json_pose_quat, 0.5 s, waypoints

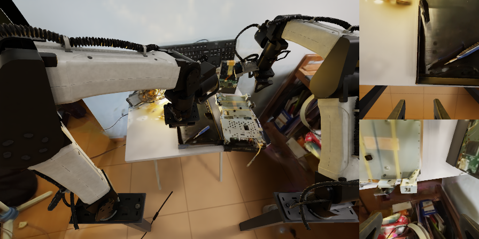R 477 -246 128, 13 2 -99, 99 0 13, 93. L 230 93 130, 23 5 -97, 12 -99 -2, 33. Camera -90 91 529, 65 1 -76, 0 -100 -1
{"right": {"position": [0.477, -0.246, 0.128], "rotation": [0.040, 0.706, 0.705, 0.052], "gripper": 0.093}, "left": {"position": [0.230, 0.093, 0.130], "rotation": [0.016, -0.991, -0.061, -0.115], "gripper": 0.033}}

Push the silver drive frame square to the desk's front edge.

{"right": {"position": [0.454, -0.237, 0.098], "rotation": [-0.002, 0.721, 0.693, -0.005], "gripper": 0.094}, "left": {"rotation": [0.015, -0.991, -0.061, -0.116]}}
